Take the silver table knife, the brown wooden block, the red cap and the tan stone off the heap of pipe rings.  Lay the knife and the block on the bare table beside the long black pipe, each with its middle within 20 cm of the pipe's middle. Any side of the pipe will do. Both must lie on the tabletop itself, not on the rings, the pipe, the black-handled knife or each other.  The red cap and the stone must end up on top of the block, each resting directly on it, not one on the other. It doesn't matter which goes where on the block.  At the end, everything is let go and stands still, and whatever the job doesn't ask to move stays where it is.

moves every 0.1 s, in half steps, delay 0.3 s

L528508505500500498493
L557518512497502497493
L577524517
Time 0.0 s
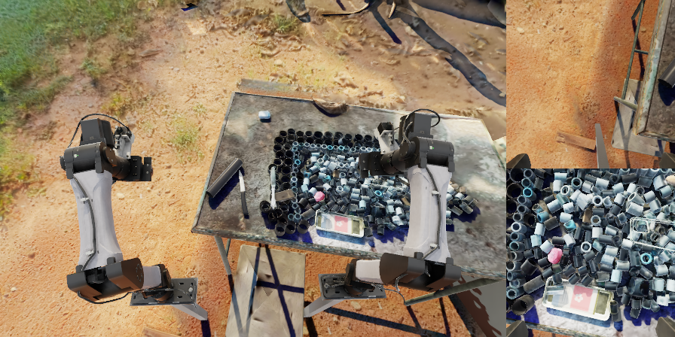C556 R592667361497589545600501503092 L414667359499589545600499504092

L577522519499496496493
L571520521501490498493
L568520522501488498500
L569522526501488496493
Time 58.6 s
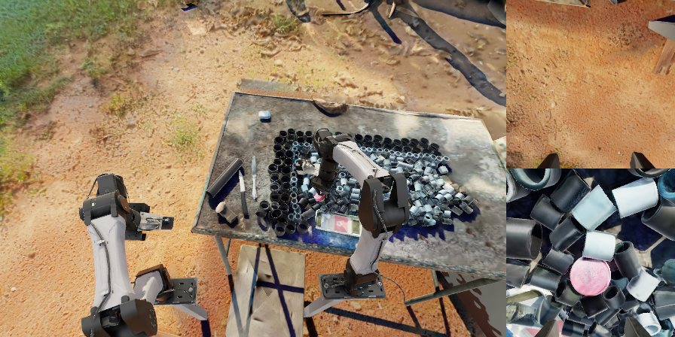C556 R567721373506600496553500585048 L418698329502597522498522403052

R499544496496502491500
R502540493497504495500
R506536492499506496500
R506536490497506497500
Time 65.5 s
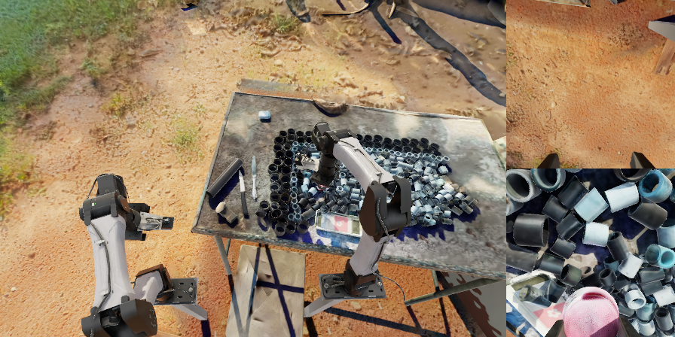C556 R565711373508600501553495585037 L418698329502597522498522403052

R397500477506502525500
R401502476506504525500
R405502477506506525500
R405498477509506527500
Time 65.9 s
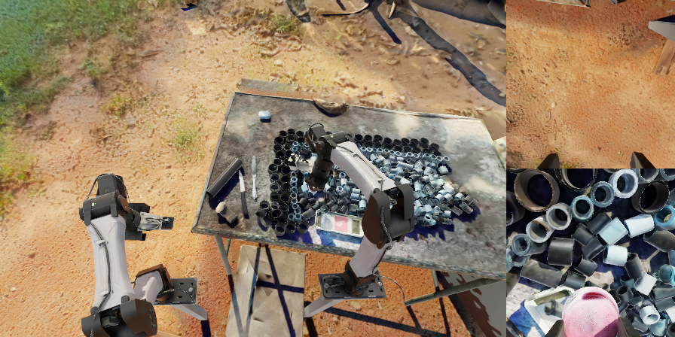C556 R555710370499600505552496586037 L418698329502597522498522403052

R403496477509506527500
R402496480509506527500
R400498480509506529500
R400498482507506529500
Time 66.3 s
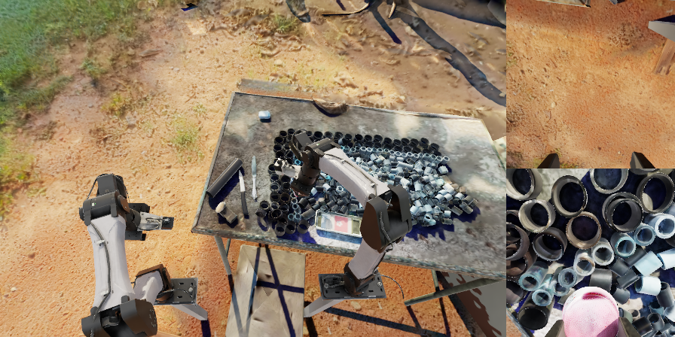C556 R542710365492599507552498586037 L418698329502597522498522403052

R404496481507506529500
R400494482508506531500
R398496481507506529500
R400496482507504529500
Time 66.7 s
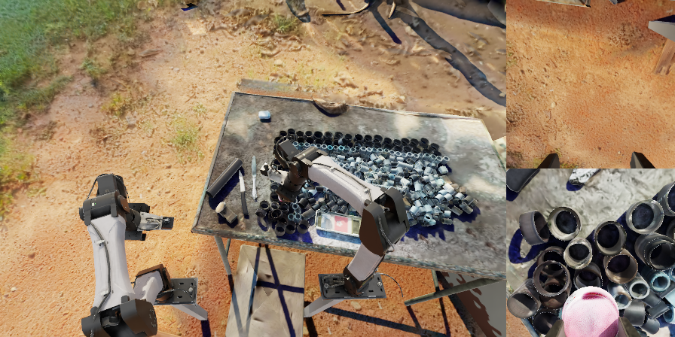C556 R528711361484598510552500586037 L418698329502597522498522403052

R398496483507504529500
R397500485507504529500
R399504485505504528500
R397514485505504528500
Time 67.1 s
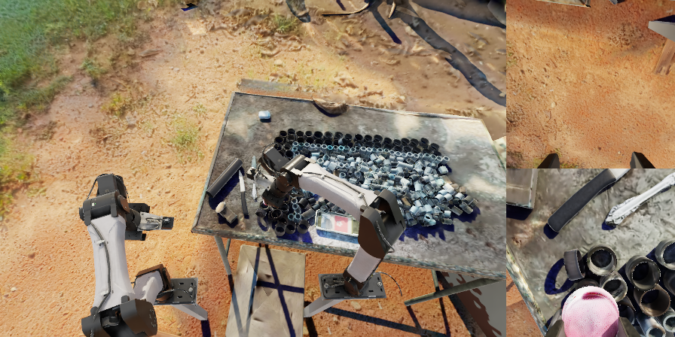C556 R514710357475596514552501585037 L418698329502597522498522403052

R398524489505504526500
R403528492504504524500
R425526499503504518500
R444534508504504515500
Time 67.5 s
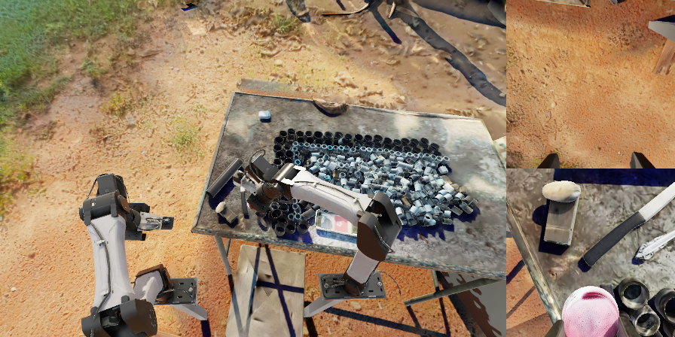C556 R501709353465592518552503585037 L418698329502597522498522403052

R458540515504504515500
R463546516503504514500
R466544513503502512500
R466538513505500511500
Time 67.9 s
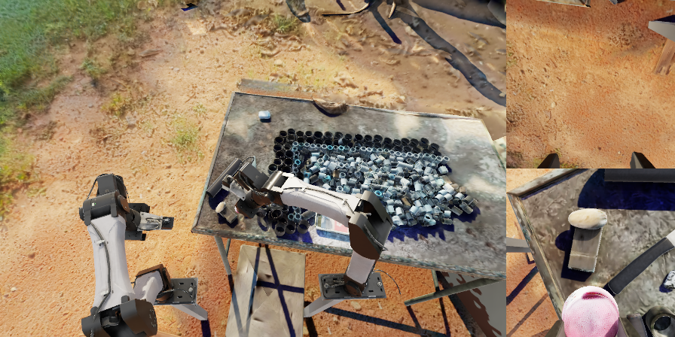C556 R491712351459589519552506585037 L418698329502597522498522403052

R468532510505500511500
R470530510505498511500
R471530507503498512500
R473532507502498510500
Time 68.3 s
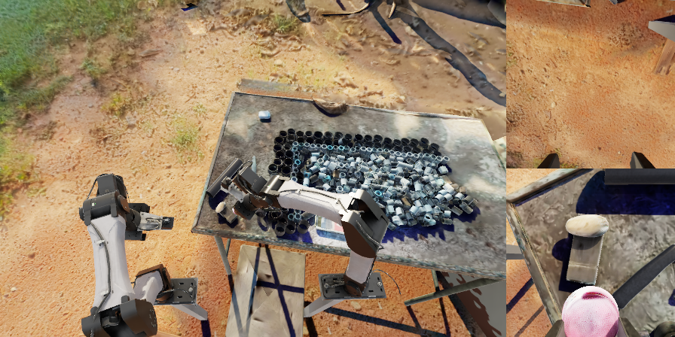C556 R489717352457588520554507584037 L418698329502597522498522403052

R475530506502500510500
R479526505502500508500
R483520504501500506500
R485518504501498506500
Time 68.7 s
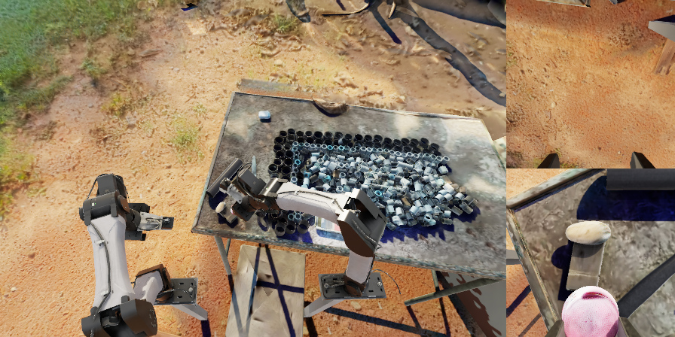C556 R487719352456587521553507584037 L418698329502597522498522403052

R485518504501498506500
R485518504501498506500
R486514503
R490506502
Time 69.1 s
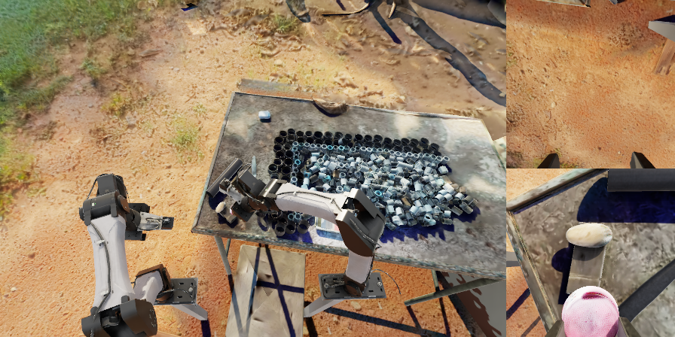C556 R487720352455587522554507584037 L418698329502597522498522403052

R492498502
R494496500
R497498497
hold
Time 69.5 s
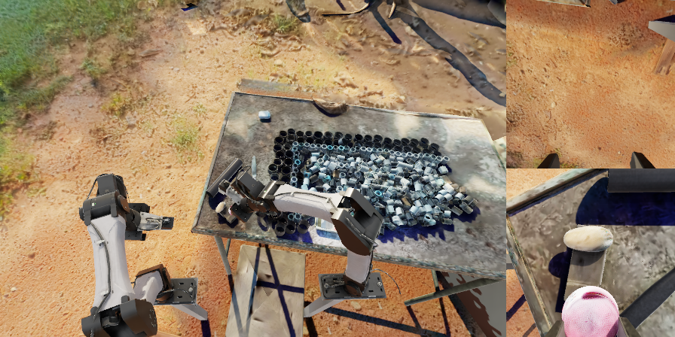C556 R485722353454586522554507584037 L418698329502597522498522403052

hold
hold
hold
hold
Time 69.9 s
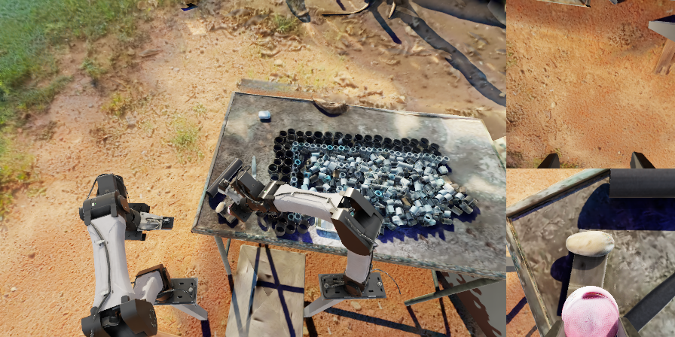C556 R485722353453585522553508584037 L418698329502597522498522403052

R494516500
R488530501500502502500
R482540503
R483540504
R482528509501504504500
R484514510501504506500
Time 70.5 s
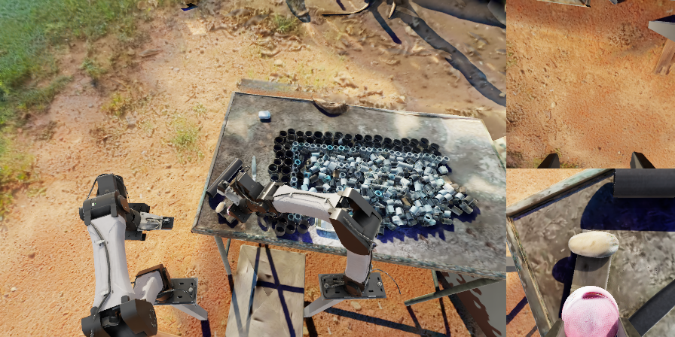C556 R484724353452585522552508585037 L418698329502597522498522403052

R488512509501504506500
R489516507501504504500
R491520504
R491522504501504504500
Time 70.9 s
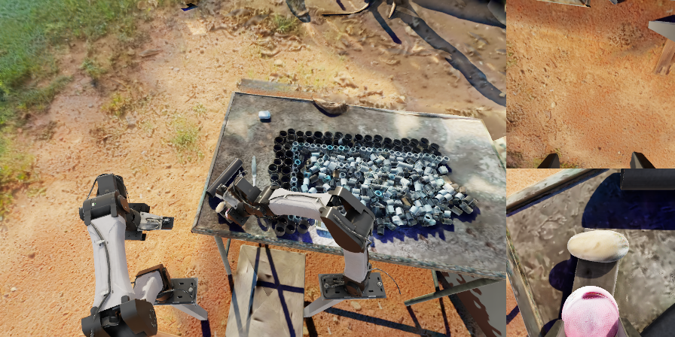C556 R482729353452585521552508585037 L418698329502597522498522403052

R493516504
R495510505
R494504508
R498504507
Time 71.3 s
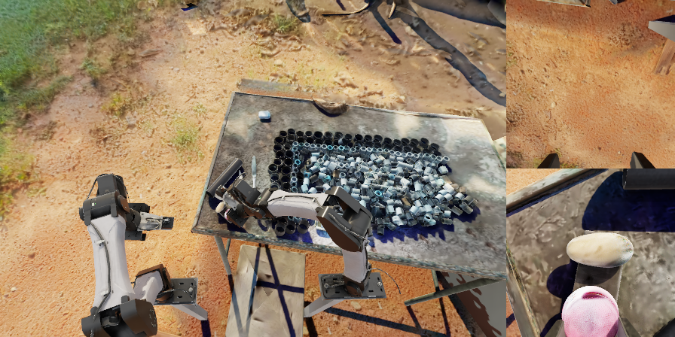C556 R481732352451585522553509585037 L418698329502597522498522403052

R499504504
R499504504
R499504504
R501504504
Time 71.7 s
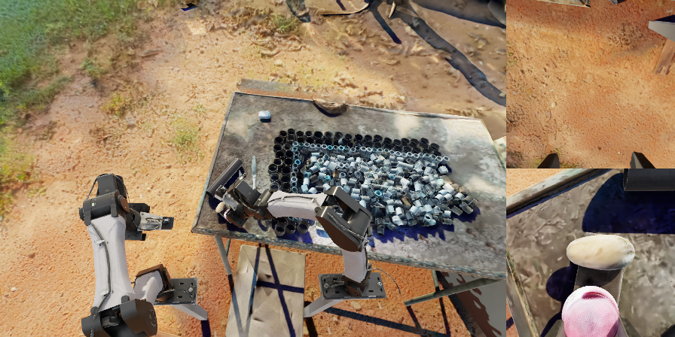C556 R481732353450584522553509585037 L418698329502597522498522403052

R501504504
R502504501
R502504501
R502504501
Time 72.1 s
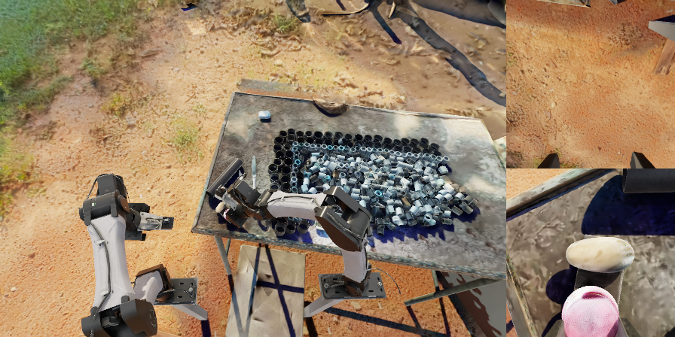C556 R480732353450583523553509584037 L418698329502597522498522403052

R502504501
R502502501
R502504501
R502502500
hold
R502502500500500498517
R502502500500500498517
R502500500500500498511
R500490500
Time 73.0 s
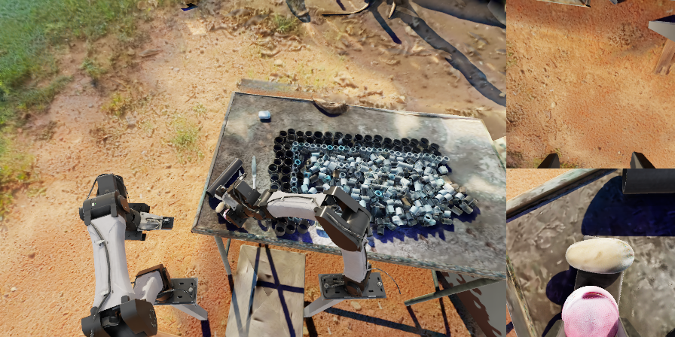C556 R480732353450583523553510584040 L418698329502597522498522403052

R500488500
R500488502
R502444500504500509500
R504402499510500514500
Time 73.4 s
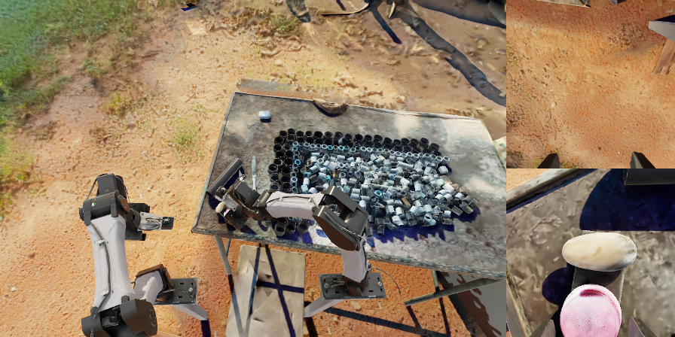C556 R481734353451584522554510584054 L418698329502597522498522403052

R522368488510500516500
R540348477508500514500
R538390478504500509500
R531448484
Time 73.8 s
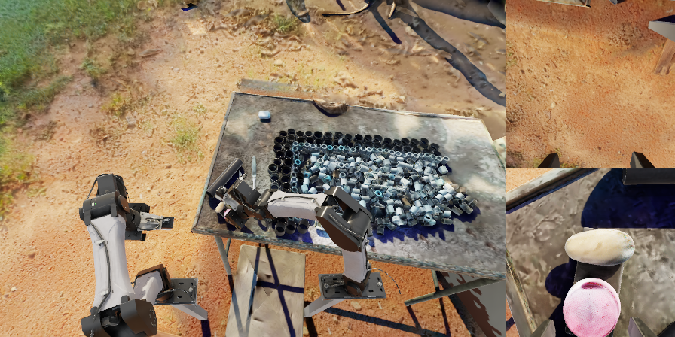C556 R481730352450584522553510584054 L418698329502597522498522403052

R520494491
R513508495
R510502498
R506500499
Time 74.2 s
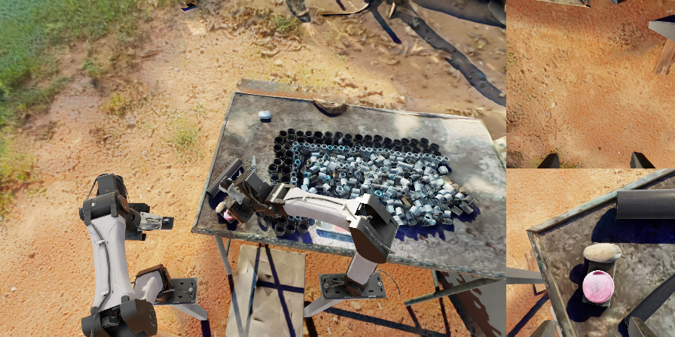C556 R484712350444579526553509584054 L418698329502597522498522403052

R506500499
R504498499
R502498500
R500492500
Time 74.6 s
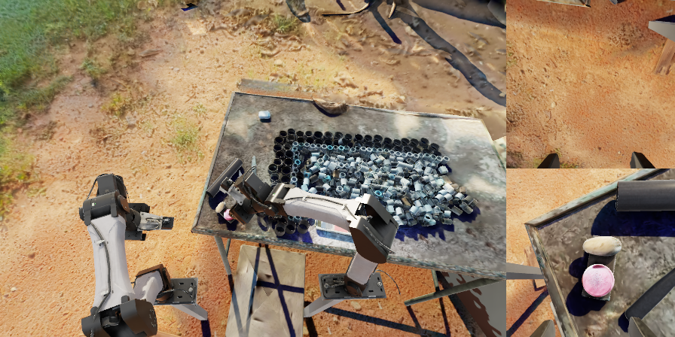C556 R485713350446580525553510584054 L418698329502597522498522403052

R500492500
R499492502
R498492500
R498492500
R506492500507516502500
R515496500511532501500
R519498503515546502495
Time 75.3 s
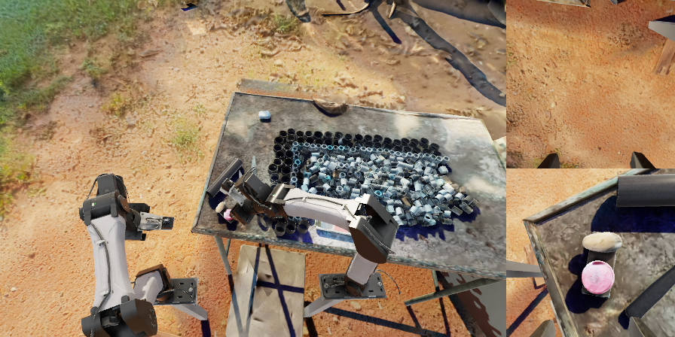C556 R486714349446581524553510584054 L418698329502597522498522403052

R514494507520552505495
R514490513524558506494
R518488520524562506500
R520488522525562508500
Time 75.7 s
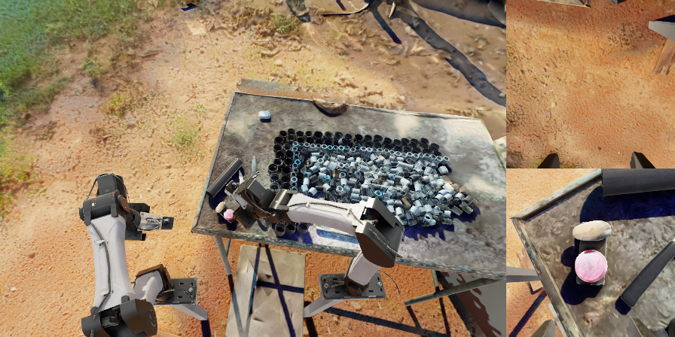C556 R490715347451581533563507577051 L418698329502597522498522403052

R524488521527564508500
R528490520526564506500
R529490517526564506500
R533498514523564502500
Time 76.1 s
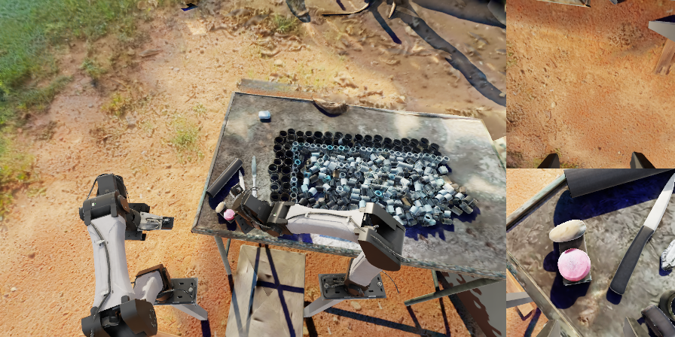C556 R492715347462577551581500559047 L418698329502597522498522403052

R536506513522564498500
R536512511521564495500
R534512512523564494500
R535512509525564494500
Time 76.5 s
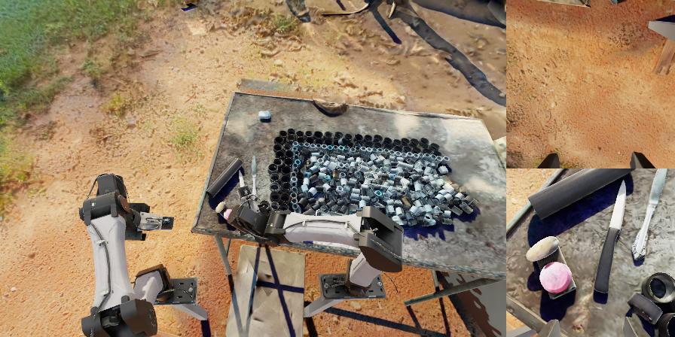C556 R496713347475570567594500535047 L418698329502597522498522403052

R537512509525562492500
R543518506525562492500
R548522502524560490500
R548528500521550486500
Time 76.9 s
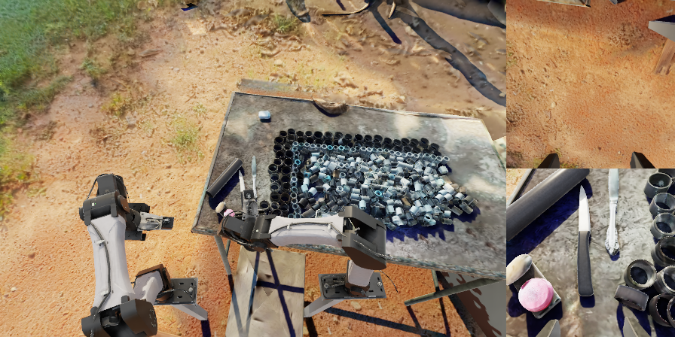C556 R498714347495564576600501506047 L418698329502597522498522403052

R543530499519536485500
R537526499516526483500
R529520499514518484500
R518518499514514482500
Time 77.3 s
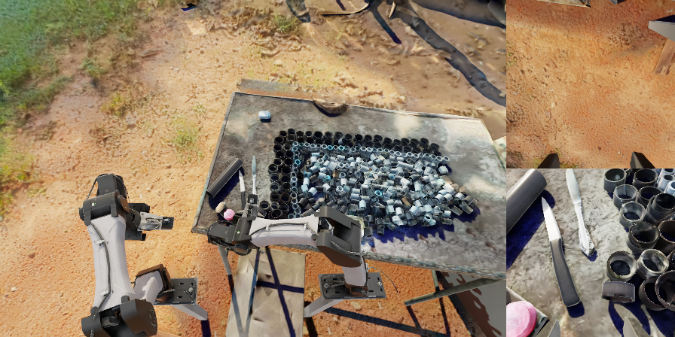C556 R501718348515560579598503479047 L418698329502597522498522403052

R516518500512510482500
R516520500511508481500
R516520500511508479500
R515514500509504479500
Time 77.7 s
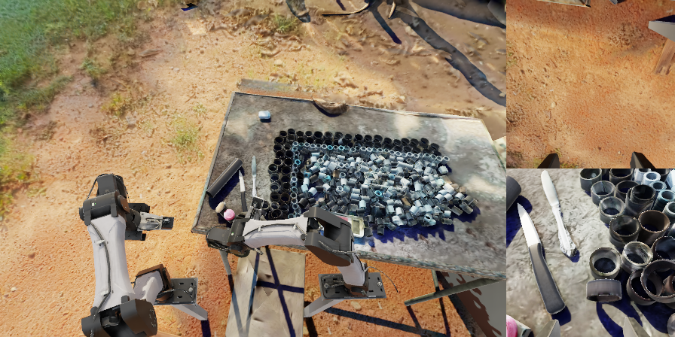C556 R504721347523557578595505468047 L418698329502597522498522403052

R513508501509500479500
R513502501509498479500
R513502501509496477500
R512502499506496476500
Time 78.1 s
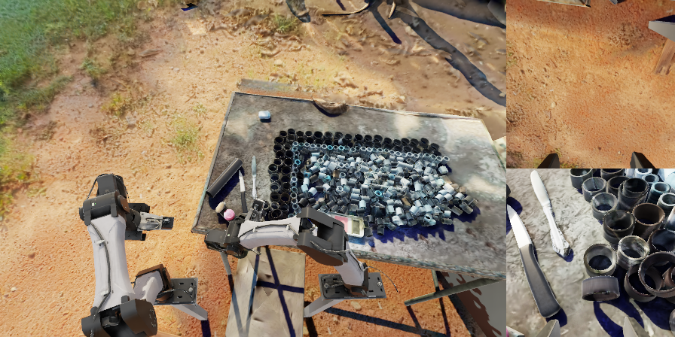C556 R505723347527556578593507463047 L418698329502597522498522403052

R512504499506496476500
R510504499505496480500
R510502499504498484500
R507496502502500491500
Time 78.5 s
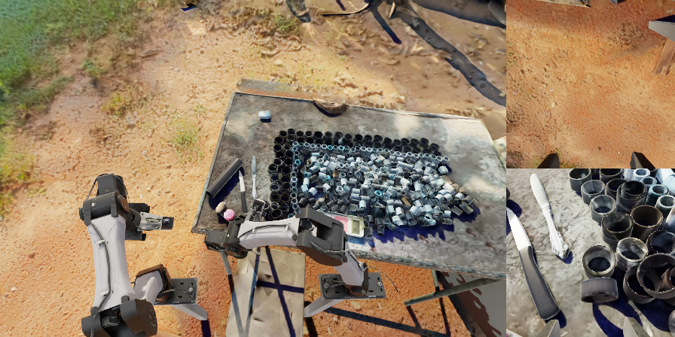C556 R505723347528555579593505463047 L418698329502597522498522403052

R504498501
hold
hold
hold
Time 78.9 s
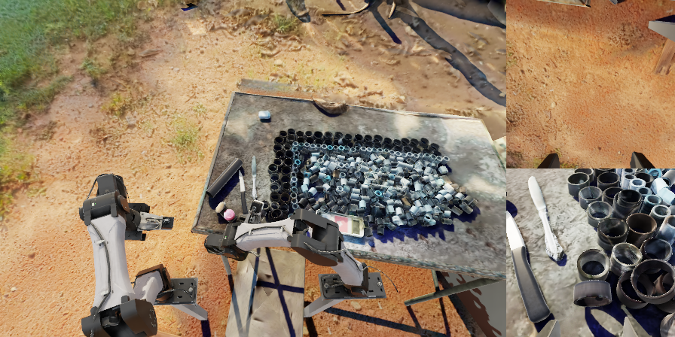C556 R506724347531551580593499464047 L418698329502597522498522403052

hold
R504506524508498498500
R510510545515498494500
R510512545515496494500
R511526543513496495500
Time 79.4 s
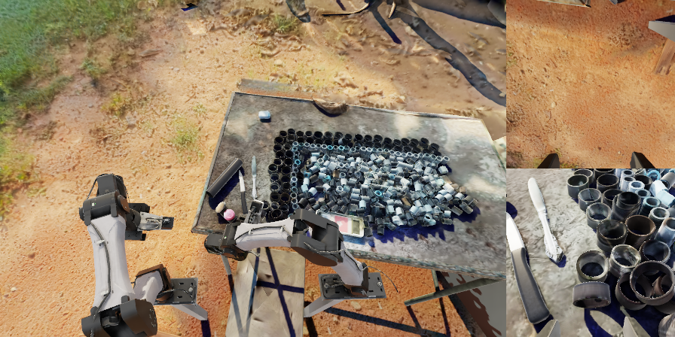C556 R506723348532550581593499464047 L418698329502597522498522403052

R506532538511496495500
R502536532512496497500
R500528525508496498500
R501524518506498500500
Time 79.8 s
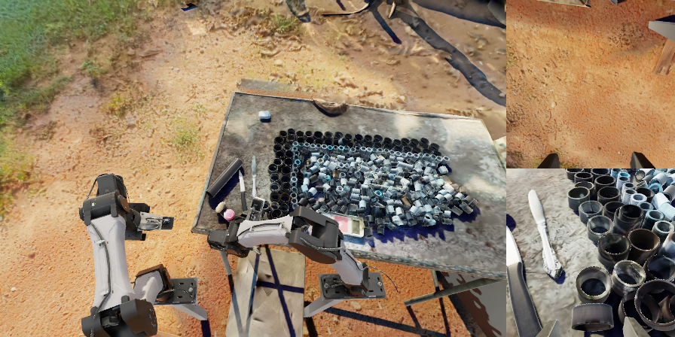C556 R508725353532544584594498465047 L418698329502597522498522403052

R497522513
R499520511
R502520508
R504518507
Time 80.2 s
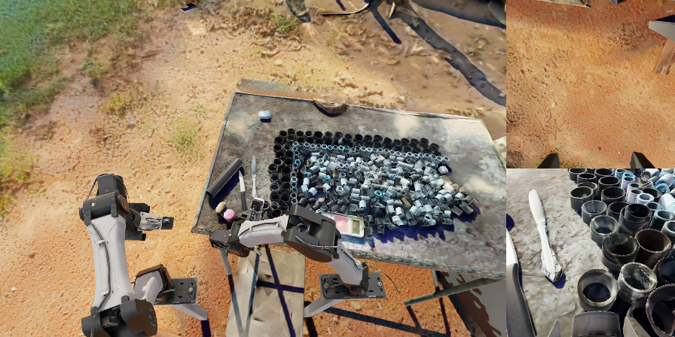C556 R508728355532541586594499466047 L418698329502597522498522403052

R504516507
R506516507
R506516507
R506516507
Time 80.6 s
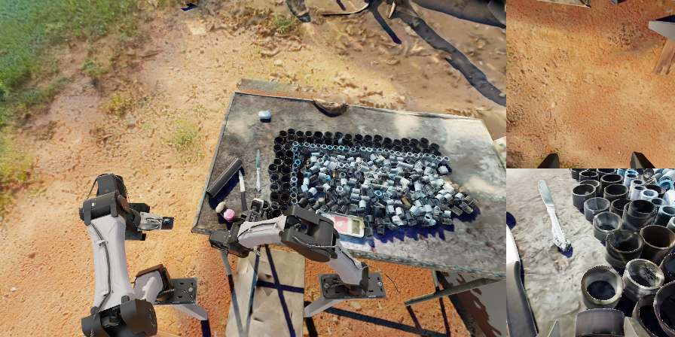C556 R507730355531540586594500466047 L418698329502597522498522403052

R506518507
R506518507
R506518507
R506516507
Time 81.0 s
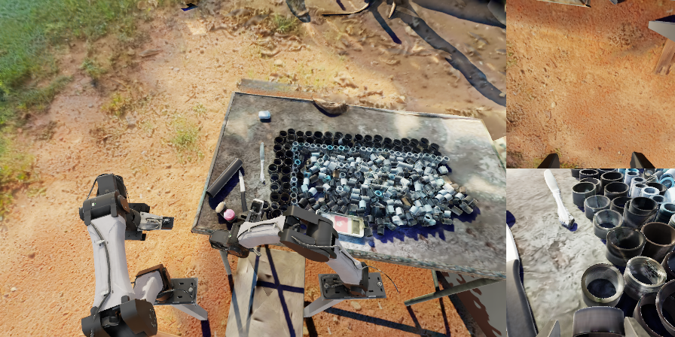C556 R507731355531540586594500466047 L418698329502597522498522403052

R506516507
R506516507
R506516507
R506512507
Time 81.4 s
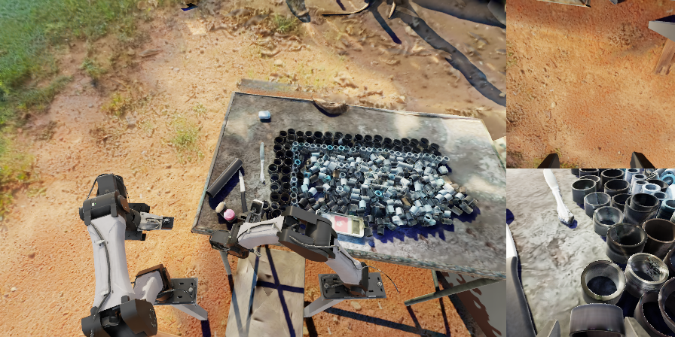C556 R507732355531540586594500466047 L418698329502597522498522403052

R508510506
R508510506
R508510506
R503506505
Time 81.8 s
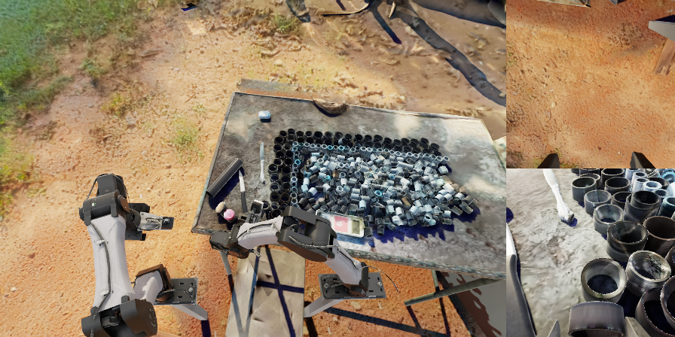C556 R507733355531540586594500466047 L418698329502597522498522403052

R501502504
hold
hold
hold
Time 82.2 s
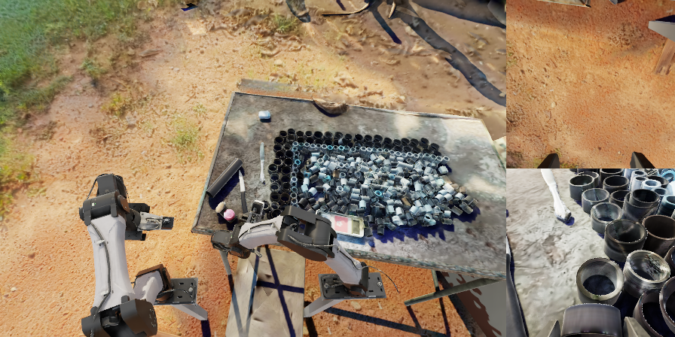C556 R508734356531540586594499466046 L418698329502597522498522403052

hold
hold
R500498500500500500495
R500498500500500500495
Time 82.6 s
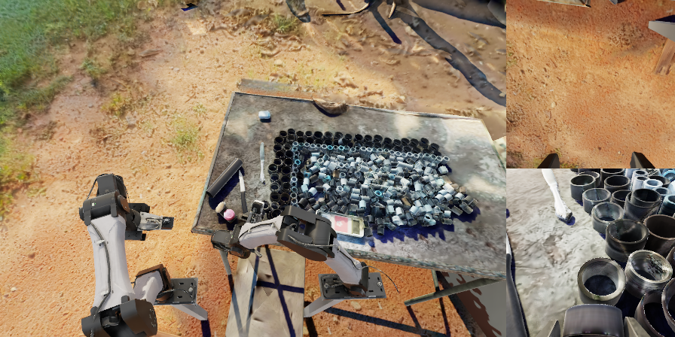C556 R508734356531540586594499466046 L418698329502597522498522403052

R500498500500500500494
R500500500500500500494
R500498500500500500494
R500500500500500500494
R500498500500500500495
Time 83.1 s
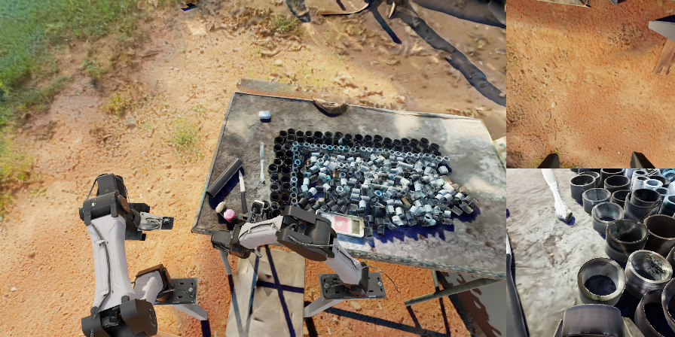C556 R508734356531540586594499466040 L418698329502597522498522403052

R500500500500500500495
R495468503500498508507
R491434504500496516500
R498416509487488514500
R499402513474480511500
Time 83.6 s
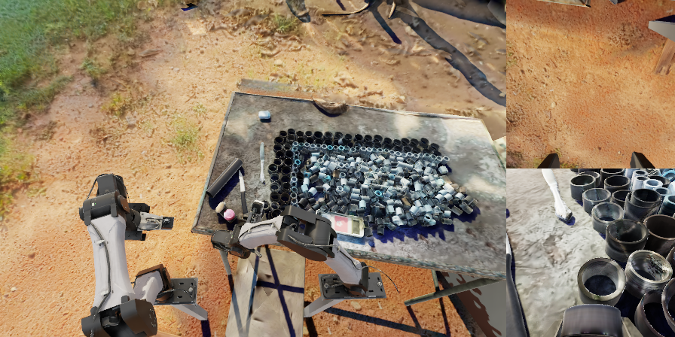C556 R508734356531540586594499467039 L418698329502597522498522403052

R497428511462472504500
R491464504456468497500
R485494498450462492500
R482506492449460493500
